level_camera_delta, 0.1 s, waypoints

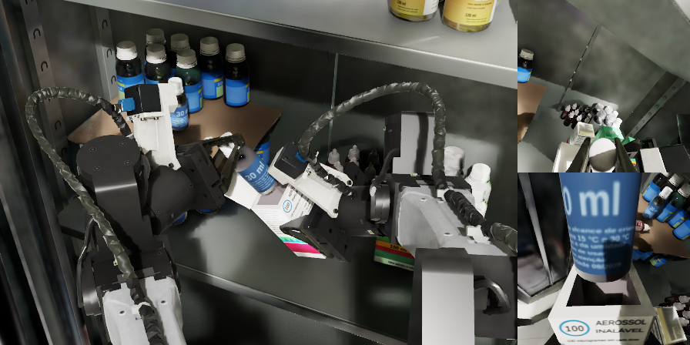R 49 536 603, -65 51 56, 44 -34 83, 50. L -35 433 605, 61 -5 79, 67 -50 -55, 23. Camera 709, 0 62 79, 100 0 0

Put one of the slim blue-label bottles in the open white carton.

R500500500500499500493 L502508502500499500493
